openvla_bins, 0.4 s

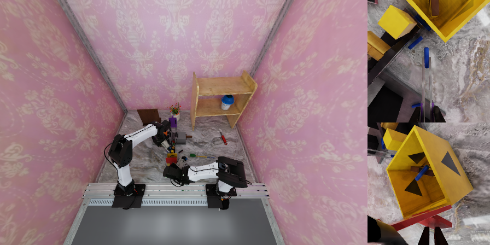R -88 322 808, -40 4 91, 66 71 26, 7. L -168 180 895, 0 63 78, -69 57 -46, 15. Camera 898, 0 -62 -79

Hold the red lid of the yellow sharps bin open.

128 128 128 128 128 128 18 130 119 82 125 116 98 34
